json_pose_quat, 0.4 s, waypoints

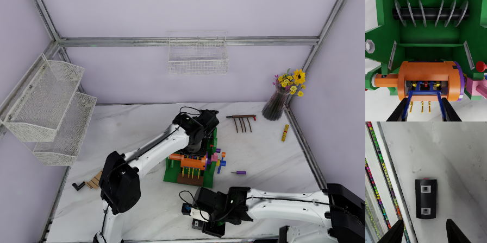R 87 -38 61, 4 24 -97, 98 -22 -2, 52. L 329 6 157, 30 -5 -95, -17 -99 0, 43. Camera -116 60 878, 64 -2 -77, -2 -100 0
{"right": {"position": [0.087, -0.038, 0.061], "rotation": [0.084, -0.776, -0.618, -0.090], "gripper": 0.052}, "left": {"position": [0.329, 0.006, 0.157], "rotation": [0.014, 0.984, -0.084, 0.154], "gripper": 0.043}}

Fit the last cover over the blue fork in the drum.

{"right": {"position": [0.088, -0.036, 0.063], "rotation": [0.085, -0.776, -0.618, -0.093]}, "left": {"position": [0.330, 0.005, 0.156], "rotation": [0.012, 0.984, -0.086, 0.153], "gripper": 0.000}}
